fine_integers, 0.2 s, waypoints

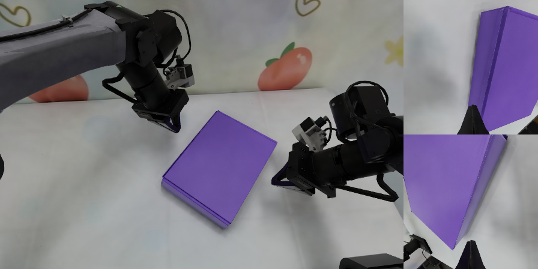R 198 -218 86, 15 49 -86, -28 -81 -51, 0. L 336 -19 84, -15 -37 -92, -47 -79 39, 0. Camera 33 -24 541, 52 -9 -85, -8 -99 6
19807,-21850,8559,-25682,4241,-886,0,33608,-1900,8381,26386,-7162,-730,0

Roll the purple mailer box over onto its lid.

20444,-22435,8268,-26018,4952,-1752,0,32977,-2130,7338,25813,-7725,-1616,0
